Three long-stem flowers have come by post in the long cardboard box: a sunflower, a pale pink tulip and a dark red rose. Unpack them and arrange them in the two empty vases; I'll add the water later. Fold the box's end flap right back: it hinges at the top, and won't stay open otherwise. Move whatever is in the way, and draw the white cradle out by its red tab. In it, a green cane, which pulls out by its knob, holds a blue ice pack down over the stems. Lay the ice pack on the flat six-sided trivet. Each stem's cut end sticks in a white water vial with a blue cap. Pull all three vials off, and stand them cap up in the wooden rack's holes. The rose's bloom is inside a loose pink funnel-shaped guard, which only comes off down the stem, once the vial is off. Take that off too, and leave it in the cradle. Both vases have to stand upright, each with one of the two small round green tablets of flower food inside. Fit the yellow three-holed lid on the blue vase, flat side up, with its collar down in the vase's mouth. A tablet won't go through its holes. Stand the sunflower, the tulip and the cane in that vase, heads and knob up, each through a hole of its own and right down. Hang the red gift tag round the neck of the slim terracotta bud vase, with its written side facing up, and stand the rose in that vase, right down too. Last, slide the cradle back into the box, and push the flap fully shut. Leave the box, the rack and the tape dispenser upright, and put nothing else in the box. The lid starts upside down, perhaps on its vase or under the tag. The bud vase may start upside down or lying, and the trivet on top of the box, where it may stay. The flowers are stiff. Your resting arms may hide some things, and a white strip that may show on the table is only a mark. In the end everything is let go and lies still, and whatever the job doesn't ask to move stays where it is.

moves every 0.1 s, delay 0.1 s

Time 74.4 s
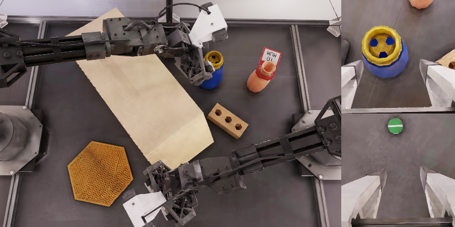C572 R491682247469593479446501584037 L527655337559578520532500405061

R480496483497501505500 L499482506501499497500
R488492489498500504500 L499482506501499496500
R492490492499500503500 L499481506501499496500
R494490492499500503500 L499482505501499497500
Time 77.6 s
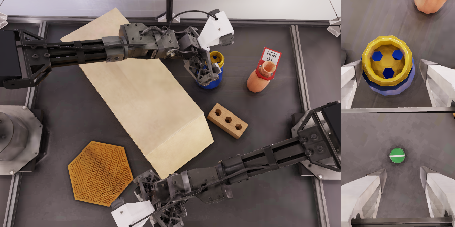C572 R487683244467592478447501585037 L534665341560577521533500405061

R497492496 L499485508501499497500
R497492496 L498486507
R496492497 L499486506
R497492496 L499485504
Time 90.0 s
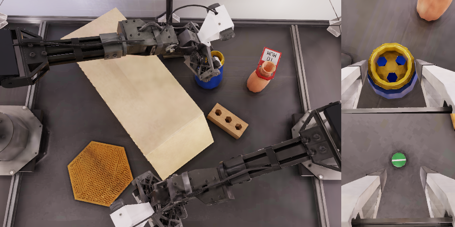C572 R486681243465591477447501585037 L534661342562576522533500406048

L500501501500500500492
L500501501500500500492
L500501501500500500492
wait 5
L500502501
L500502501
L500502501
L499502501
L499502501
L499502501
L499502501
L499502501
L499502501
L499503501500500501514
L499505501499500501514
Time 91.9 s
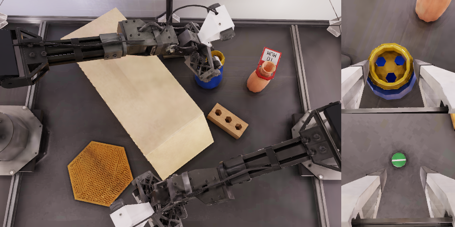C572 R486681243465591477447501585037 L534661342562576522533500406051

L501510502499500501510
L503514502
L502514502
L501510501
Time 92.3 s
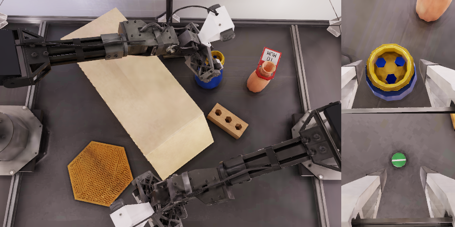C572 R486681243465591477447501585037 L535663343562576522533500406060

L500505501
L500502501
L500503501
L500503501
L499504501
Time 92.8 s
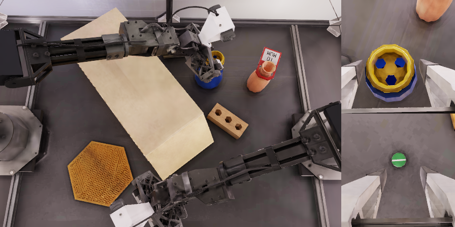C572 R486681243465591477447501585037 L535663343562576522533500406060

L499504501
L499504501
L499504501
L499504501
L499504501
L500504500
L500503500
L500504500
L500504500
L500504500
L500504500
L500504500
L500502500
hold
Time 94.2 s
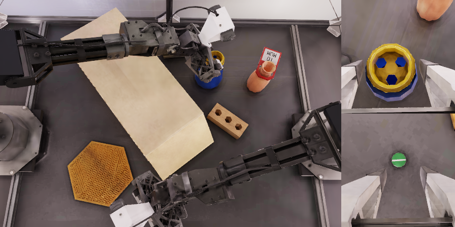C572 R486681243465591477447501585037 L535663343561576521533500406060

hold
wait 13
L500500500501500500478
L500500500501500500478
L500500500500500500487
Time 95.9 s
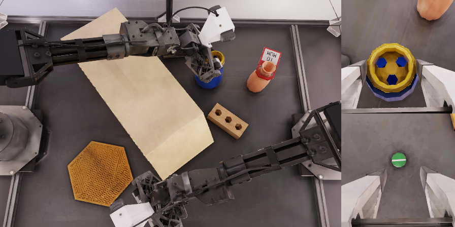C572 R486681243465591477447501585037 L535664343561576522533501406052

L500501499500500500488
L500500499500500500488
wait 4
R498510497
R496522493
R495530492
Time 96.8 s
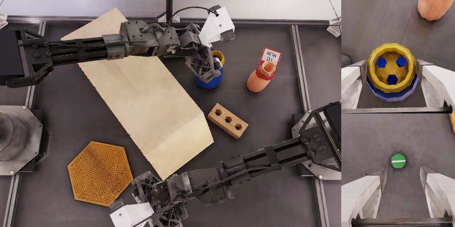C572 R486682243464590477447501585037 L535664343561576522533501406052

R495532491
R495525494
R495520495
R496515497
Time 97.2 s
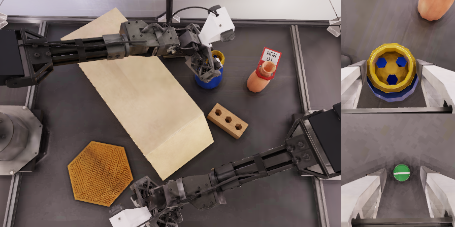C572 R484690240464590477447500585037 L535663343561576522533501406052

R497513497
R498510497
R499508498
R500507499
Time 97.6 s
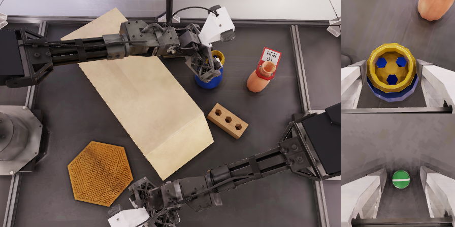C572 R483692240464590477447500585037 L535663343561576522533501406052

R501507499
R501507499
R501506499
R501507499
R501507499
R500504498
R501504498
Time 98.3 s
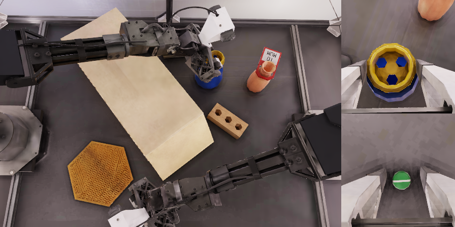C572 R483693240464591477447500585037 L535663343561576522533501406052

R501504499
R501503499
R500504500
R500504500
R500504500
R500503500
R500503500
R501503500
R500502500
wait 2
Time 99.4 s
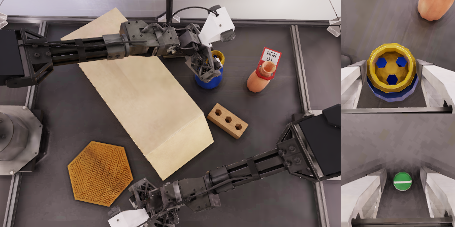C572 R483693239465591477447501585037 L535663343561576522533501406052

R500501500500500499471
R500500500500500500471
R500501501500500500484
R500500501500500500491
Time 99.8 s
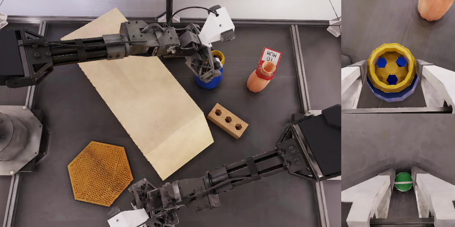C572 R483693239465591477447501585018 L535663343561576522533501406052

R501500501500500500491
R501501501500500500491
hold
R501501501
R501501501
R501501501
hold
hold
R501501501
R501501501
R501501501
hold
R501501501
hold
hold
hold
hold
R501501501
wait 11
L500487500
L500474499
L497459496493493493490
L495445492488487485490
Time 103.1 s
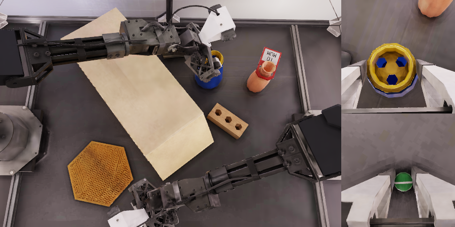C572 R483693239465591477447501585018 L534660342560577521536498407052

R502486501 L490448489482481480490
R503472502 L487459486479479478490
R515459518500506501490 L485467486477478477490
R526453534500511502490 L485469486476478477490
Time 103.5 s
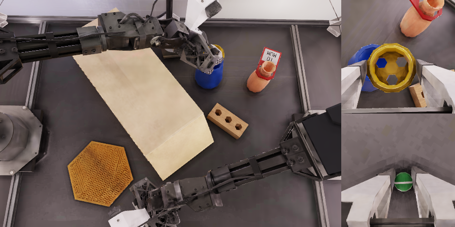C572 R486688241466591478448502585018 L529646338572566519553464424052

R536455548500514502490 L485470487475478477490
R540460556500516502490 L485471486475479477490
R543463558500517501490 L485472485475481477490
R543465557500517501490 L486471484475482477490
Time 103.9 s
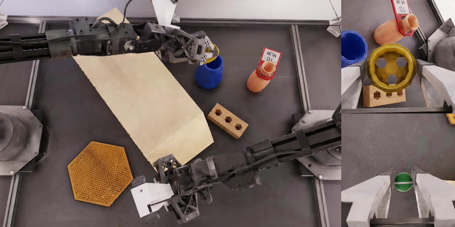C572 R501674258462591484464501593018 L523638334583552521555428458052

R544467557500517501490 L485473484474482477490
R545469557500517501490 L485475484474482477490
R542472560500518500490 L485475484473483477490
R539475563501518500490 L485475484473485477490
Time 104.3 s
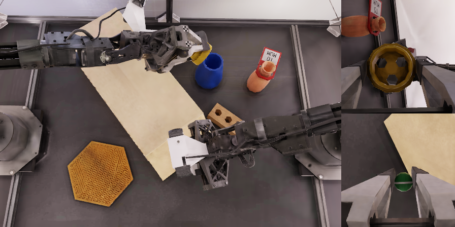C572 R518662277458590492484501599018 L517629328590535526537407499052

R532482569501520499490 L485476485473486477490
R527487573500522499490 L485476485474487476490
R520494577500523499490 L485477484475489476490
R514497579500523499490 L485478485474489476490
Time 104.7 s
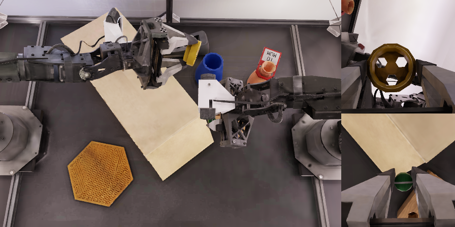C572 R528656299457590502507501600018 L512621323593521531509407534052

R508503580500523499490 L485478485473490476490
R502506580499523499490 L485479485472491476490
R498510577499522499490 L486482486474493478490
R498511575500521499490 L487484488476494479490
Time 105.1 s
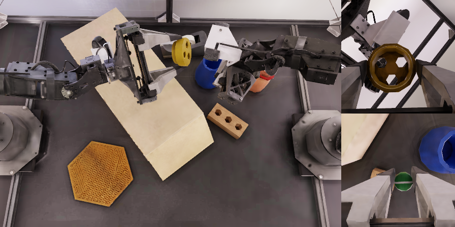C572 R533657325461591513535501594018 L506613317592505538477427565052

R497520553500515499490 L491489491483495484490
R498528533500509499490 L494493493488497489490
R496521515500504499490 L498499497494498495490
R497512507 L500502499
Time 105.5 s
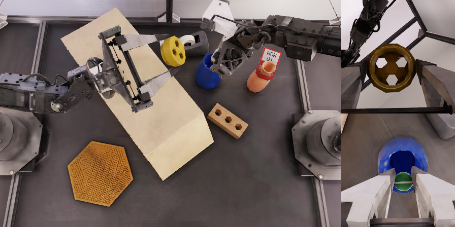C572 R534664342464591519549501587018 L502608313590496543461450577052

R497503504500501500490 L502504500
R495497503501500501490 L502505500
R495497503 L502505499
R496498504 L503505499
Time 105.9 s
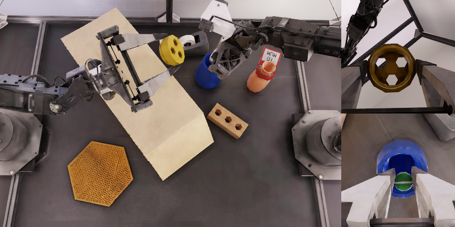C572 R534664342464591520550501587018 L502607314590495543460451577052

R496498503 L503505499
R496498504 L503504499
R496498503 L503504499
R495498503 L503504499
R495498504 L503505499
R496498504 L502504500
R495498503 L502503500
R495498504 L501502500
R496498504 L501503500
R495498503 L501502500
R495497504 L501502500
R495498503 L501502500
R496498504 L501502500
R496498503
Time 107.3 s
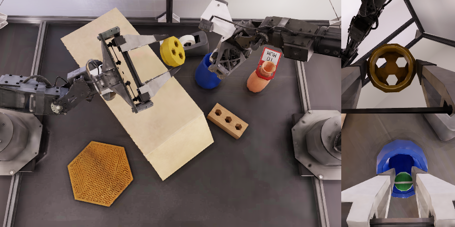C572 R534664342464591520550501587018 L503608313590496543461450577052

R496498504
R496498503
R495498503
R495498503
R496498504
R496498504
R495498503500500501514
R495497504501500501513
R495498503501500501510
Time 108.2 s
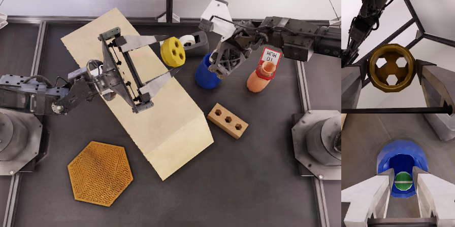C572 R534664342464591519550501587028 L503608313590496543461450577052

R495498503
R496498503
R496498503
R496498504
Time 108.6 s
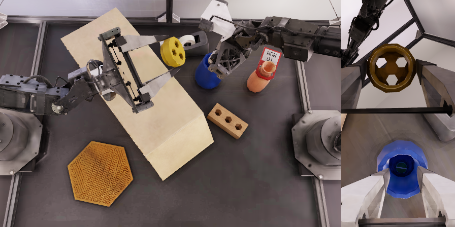C572 R534664342464591520550501587030 L503608313590496543461450577052

R496498503
R496499503
R496498503
R497499503
R496498503
R497498503
R496498503
R496498503
R496499503
R496498503
R497498503
R496498503
R496498503
R496485502500500501531
R496472502500500501531
R490453493496503507518
R484442484491506513500
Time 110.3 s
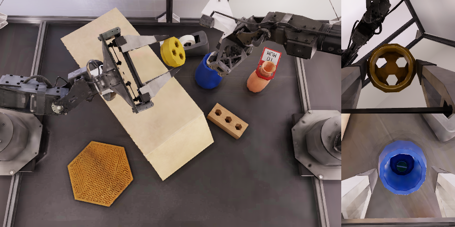C572 R533657341462591518550503586060 L503608313590496543461450577052

R479434476487508518500
R477432471486508520500
R477432468485508521500
R476431468485508521500
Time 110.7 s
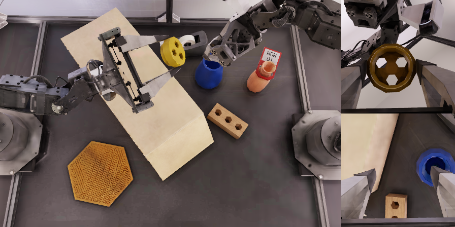C572 R527637333446584511556526579060 L503608313590496543461450577052

R476429469485508521500
R475428468485508522500
R478432471487507520500
R479437473488506519500
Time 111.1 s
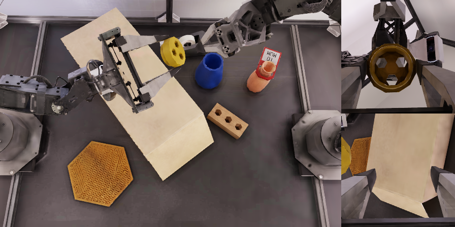C572 R519611320426567503553556563060 L503608313590496543461450577052

R483450480492504515500
R486461485495503511500
R491477494498501507500
R494488498500500503500
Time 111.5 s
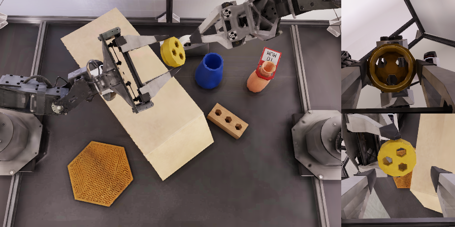C572 R515598313417556501547568556060 L503608313590496543461450577052

R497499503500501500500
R498505504499501499500
R498505504
R497504504
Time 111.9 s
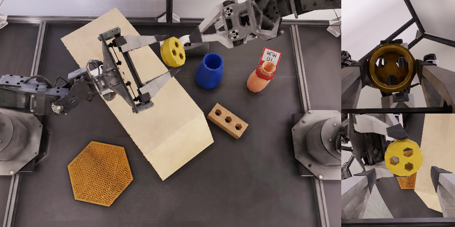C572 R515598313417556501547569555060 L503608313590496543461450577052

R497504504
R497504504
R497503504
R497504504
R497504504
R498503504
R497503504
R497503504
R497503504
R497504504
R498503504
R488512502500501498500
R479521500
R474526498500501497500
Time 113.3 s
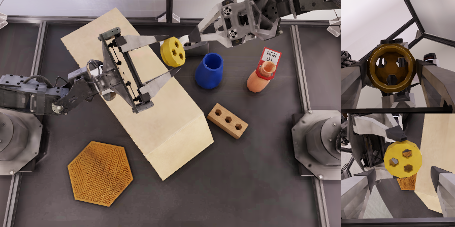C572 R513599314417556502548569555060 L503608313590496543461450577052

R474528496500500496500
R482522499500500496500
R489517501500500497500
R493511502
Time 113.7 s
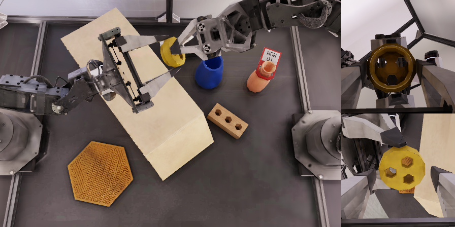C572 R508605313418558502549568555060 L503608313590496543461450577052

R495509502
R497503501501500499500
R499498502501500501500
R498498501
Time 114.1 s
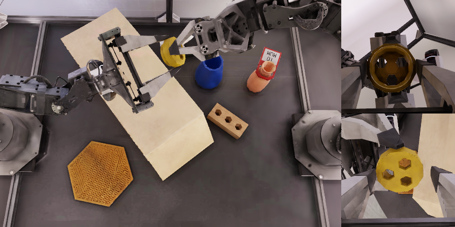C572 R507606313418558503550567555060 L503608313590496543461450577052

R498498501
R497501501
R498501501
R498502501
R498502501
R497502501
R498502501
R498502501
R498502502
R497503501
R498502501
R498502501
R492506501
R487511500
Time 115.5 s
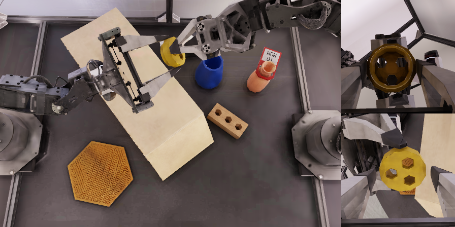C572 R507604313417556503549568555060 L503608313590496543461450577052

R484515500
R483518500
R488516501
R491513500499499497500
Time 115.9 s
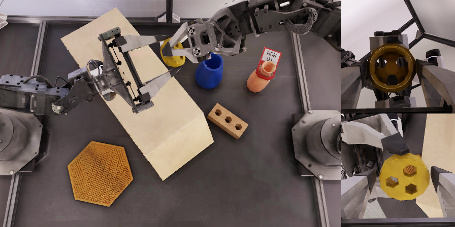C572 R504607312417556503548568555060 L503608313590496543461450577052

R494511501
R495508501
R497500502501500500500
R499496502501500501500
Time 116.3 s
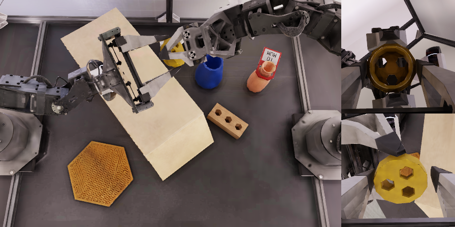C572 R503609312418557502549568554060 L503608313590496543461450577052

R499496502
R499496502
R498498501
R497498502
R498499501
R498499502
R497498502
R497498502
R498499502
R498499502
R497498502
R498499502
R498499502
R497498502
R497498502501500501480
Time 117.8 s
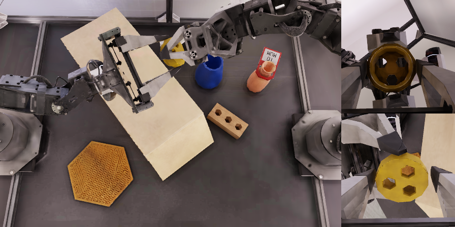C572 R503608312418557502549568554060 L503608313590496543461450577052

R498499502501500501480
R498499502501500501488
R498499502501500500489
R498498503501500500489
R498499503
R498499502
R498499502
R498499502
R498499502
R498500502
R498499502
R498499502
R498499502
R498499502
R498499502
R498499502
R498499502
R498499502 L500500500500500500514
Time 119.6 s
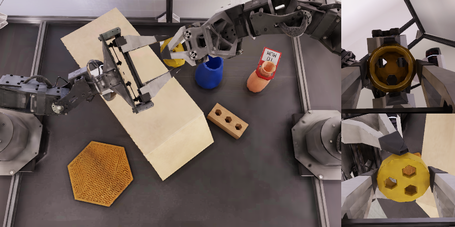C572 R503608312418557502548569554052 L503609313590496543461450577052

R498499502 L500500500500500500510
R498499502 L500500500500500500508
R498498502
R497499502
